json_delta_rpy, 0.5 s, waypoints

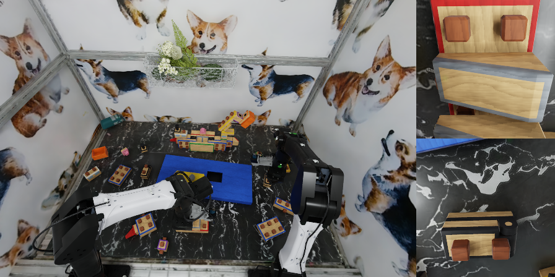R 386 -353 66, 1 -2 -100, 95 -31 1, 85. L 180 24 67, 0 0 -100, -100 1 0, 63. Camera -49 -51 803, 65 0 -76, 2 -100 2

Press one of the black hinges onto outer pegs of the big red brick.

{"right": {"position": {"x": -0.3, "y": 5.0, "z": -0.2}, "rotation": {"roll": 1.1, "pitch": 0.2, "yaw": 0.9}, "grip": 0.93}, "left": {"position": {"x": 1.7, "y": -0.2, "z": -0.1}, "rotation": {"roll": 0.0, "pitch": -0.5, "yaw": 0.0}, "grip": 0.24}}
